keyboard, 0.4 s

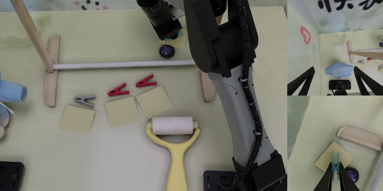R 74 680 517, 37 92 14, 38 -1 -92, 17. L -420 381 394, 2 87 49, 100 1 -5, 93. Camera 703, -1 90 43, 100 1 0

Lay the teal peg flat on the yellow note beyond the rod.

R> d1 f2 s1 z29
